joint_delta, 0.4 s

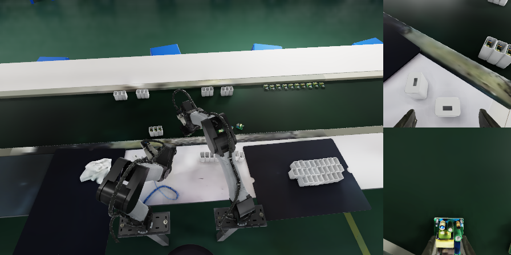R joints 21 140 100 -33 -3 -10, 482 -6 0, 25 16 -96, 52 -86 0, 26. L joints -25 88 23 11 -47 -45, 307 190 90, 68 49 -55, 58 -81 0, 66. Camera -157 8 984, 56 -3 -83, -7 -100 -1

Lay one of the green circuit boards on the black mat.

R485389467495495482474 L512457508455531528501
